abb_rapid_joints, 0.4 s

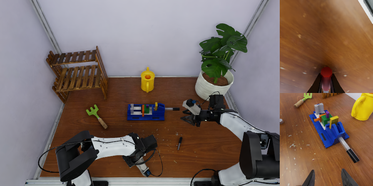R joints -3 88 50 -23 -51 -53, 336 -188 127, 34 76 -56, 91 -41 -1, 44. L joints -62 96 52 -48 -9 76, 141 89 16, 10 10 -99, -66 75 1, 15. Camera -108 43 882, 63 1 -78, 0 -100 -1
T_ROB_R: MoveAbsJ [-3.0,87.8,50.4,-22.6,-50.7,-52.9], vmax, fine, tool0;
T_ROB_R: g_MoveTo 44.0;
T_ROB_L: MoveAbsJ [-61.9,95.7,52.2,-48.0,-8.5,76.4], vmax, fine, tool0;
T_ROB_L: g_MoveTo 15.1;

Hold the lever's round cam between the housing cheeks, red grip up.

T_ROB_L: MoveAbsJ [-62.1,92.3,56.0,-54.8,-8.6,76.2], vmax, fine, tool0;
T_ROB_L: g_MoveTo 0.0;
